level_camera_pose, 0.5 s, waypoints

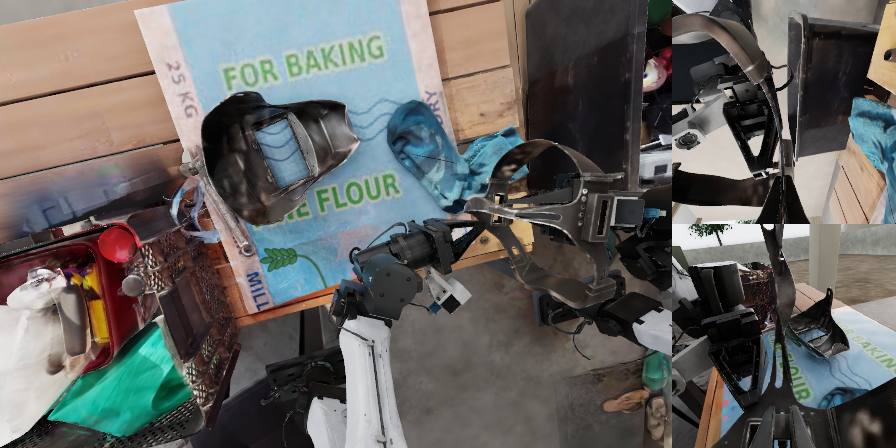R 307 430 -57, -99 16 2, 4 10 99, 12. L 267 453 -91, 95 3 32, -4 100 2, 3. Camera 623, 10 98 -18, 99 -10 0
R577607236401516502504510599012 L567613227595503532496600502003

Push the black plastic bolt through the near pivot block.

R577610236401517502504513599000 L567613227595503532496600502000
